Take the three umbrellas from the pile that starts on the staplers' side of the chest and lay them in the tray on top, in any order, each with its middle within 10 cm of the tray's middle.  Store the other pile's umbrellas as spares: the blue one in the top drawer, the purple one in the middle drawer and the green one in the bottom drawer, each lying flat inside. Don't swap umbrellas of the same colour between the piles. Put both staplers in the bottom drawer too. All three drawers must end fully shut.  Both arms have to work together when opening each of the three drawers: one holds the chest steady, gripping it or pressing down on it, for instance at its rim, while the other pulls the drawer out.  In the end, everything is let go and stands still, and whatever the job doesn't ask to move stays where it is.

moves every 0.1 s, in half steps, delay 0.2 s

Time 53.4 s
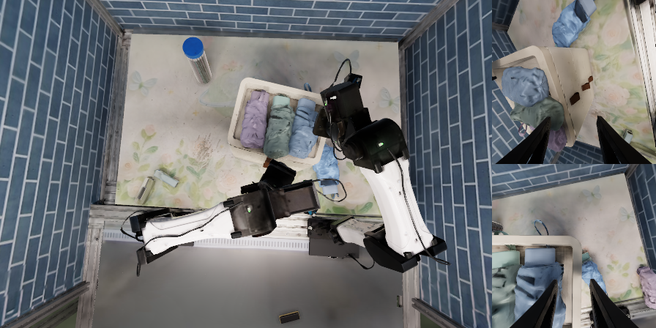C583 R555663299510589544597501476044 L518667261524588540455547424063

R502502498 L466510505519542536500
L468510508519542536500
L467516510517542538500
L469520510516542540500
L469524512516542542500
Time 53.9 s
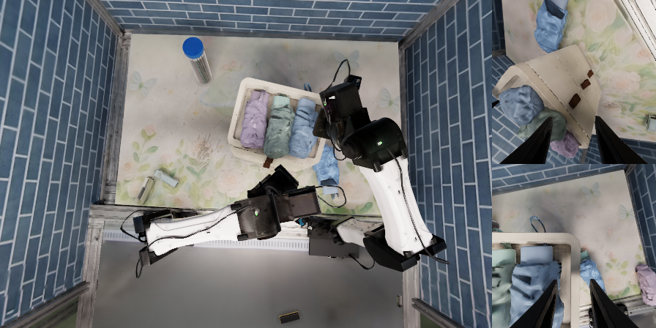C583 R555664299511590542597500476044 L517671260519589542427541446058

L471528513518542544500
L473532515518542544500
L474536517517542546500
L474536519515542546500
L473536521515542546500
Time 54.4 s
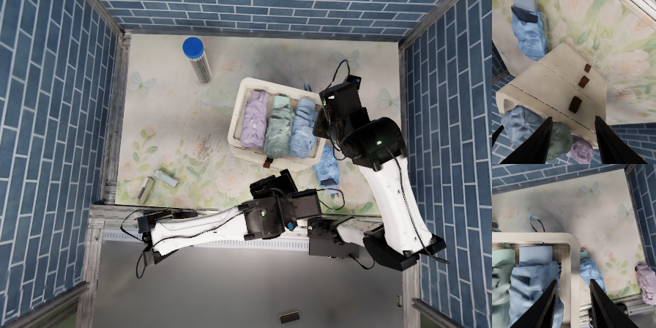C583 R555664298511590542597500475044 L517675262513588545409529470058

L473536523515544546500
L473536525515544546500
L472538527516542544500
L471538531514540544500
L470532537511532539500
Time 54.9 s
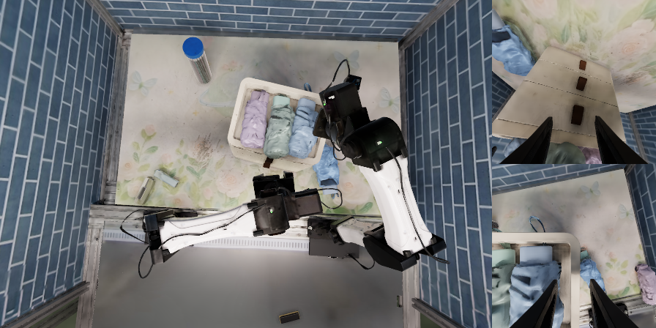C583 R556664299511590542597500475044 L517682264508587548401511496058

L472522539508526532500
L470514537507516526500
L468510536506508522500
L469508533504502519500
L467506532503500517500
